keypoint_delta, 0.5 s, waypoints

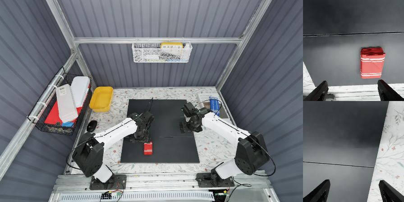R 242 781 389, 1 98 17, 99 -3 10, 77. L -65 790 315, 0 100 0, 100 0 -3, 79. Camera 887, 0 78 63, 100 -1 0

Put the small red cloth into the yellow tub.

R535488507486495502493501516 L532506500503501505494500496
